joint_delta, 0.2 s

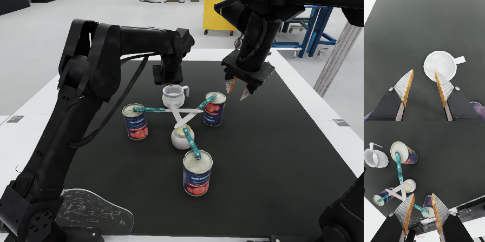R joints 30 94 92 -74 3 66, 304 -126 228, 22 7 -97, -59 -78 -19, 34. L joints -28 139 125 -50 -28 -37, 540 94 116, 54 25 -80, 30 -95 -9, 43. Camera -123 -1 491, 76 3 -65, 4 -100 0

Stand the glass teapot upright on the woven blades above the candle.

R500500500500500500501 L510516507517512506501
